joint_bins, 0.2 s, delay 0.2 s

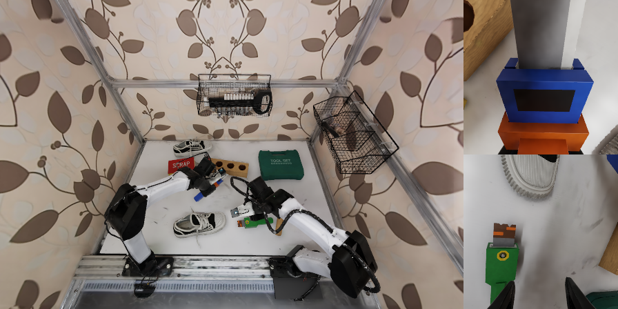R joints 37 70 48 -44 -7 -71, 209 -120 122, 25 35 -90, 90 26 35, 50. L joints -37 103 71 -36 -4 20, 337 67 91, 34 -18 -92, -80 -58 -18, 36. Camera -123 -57 912, 63 1 -77, 1 -100 -1

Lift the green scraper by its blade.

138 153 147 114 123 147 137 129 121 110 163 124 116 0
